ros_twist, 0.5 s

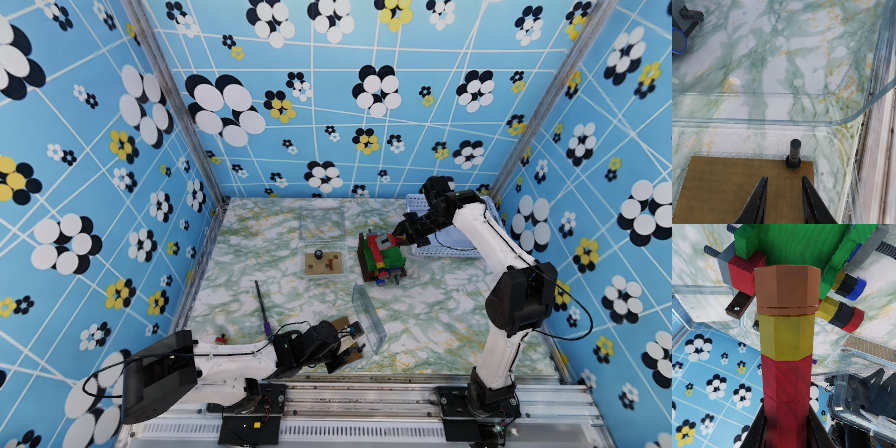R 377 -98 214, 6 66 -74, -86 -35 -38, 26. L 124 28 59, 31 -69 -65, -92 -40 -1, 21. Camera -124 65 896, 64 1 -77, 1 -100 0

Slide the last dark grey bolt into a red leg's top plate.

right_twist: {linear: {x: 0.000, y: 0.000, z: 0.000}, angular: {x: 0.00, y: 0.00, z: 0.00}}
right_gripper: {position: 0.000}
left_twist: {linear: {x: -0.001, y: 0.000, z: 0.000}, angular: {x: 0.00, y: 0.00, z: 0.00}}
left_gripper: {position: 0.022}
